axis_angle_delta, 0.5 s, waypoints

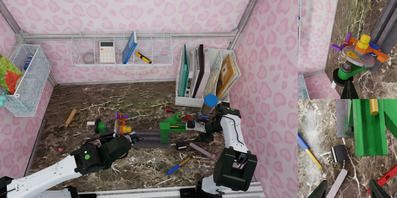R 262 -298 140, 10 53 -84, 99 -13 3, 63. L 229 86 254, 77 -6 -63, -62 -26 -74, 1. Camera -88 -45 979, 57 -3 -82, -5 -100 0

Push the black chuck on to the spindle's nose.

right position: -1.7 1.5 -6.9; rotation: 0.05 -0.28 0.96 12.4; gripper: 6.4
left position: 0.2 3.8 -5.8; rotation: 0.92 0.17 -0.36 20.2; gripper: 0.0
